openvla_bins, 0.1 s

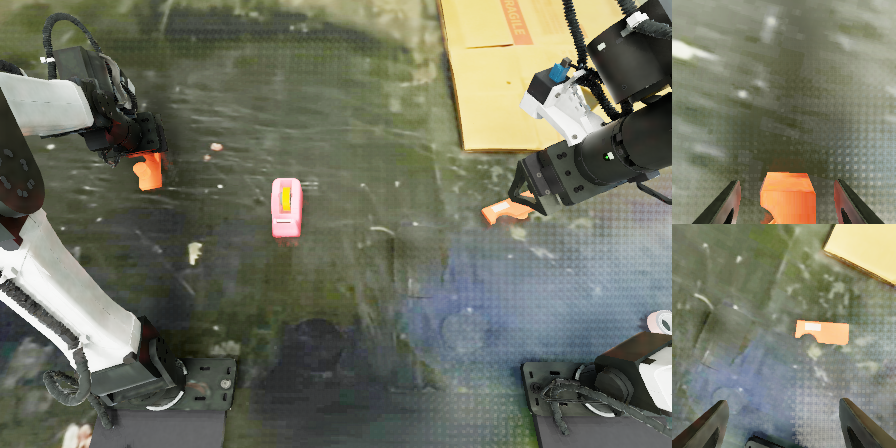R 266 -53 471, -12 16 98, 91 -37 17, 78. L -373 -156 717, -12 -4 99, 97 -21 11, 66. Camera 595, 0 -45 -89

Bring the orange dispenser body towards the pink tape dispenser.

128 128 128 128 128 128 212 128 128 128 128 128 128 172
